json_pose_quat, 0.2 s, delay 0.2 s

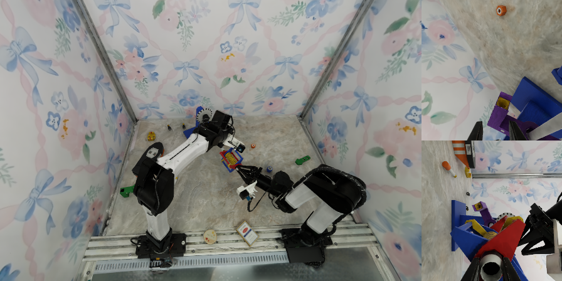R 266 -43 151, 60 80 0, 1 -1 100, 21. L 418 3 222, 62 -42 -66, -43 52 -73, 24. Camera -123 113 859, 62 -3 -78, -5 -100 1
{"right": {"position": [0.266, -0.043, 0.151], "rotation": [0.218, 0.227, 0.669, 0.673], "gripper": 0.021}, "left": {"position": [0.418, 0.003, 0.222], "rotation": [0.226, -0.348, 0.843, -0.342], "gripper": 0.024}}

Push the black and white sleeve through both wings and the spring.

{"right": {"position": [0.263, -0.042, 0.150], "rotation": [0.213, 0.221, 0.671, 0.675], "gripper": 0.000}, "left": {"rotation": [0.226, -0.347, 0.844, -0.342]}}
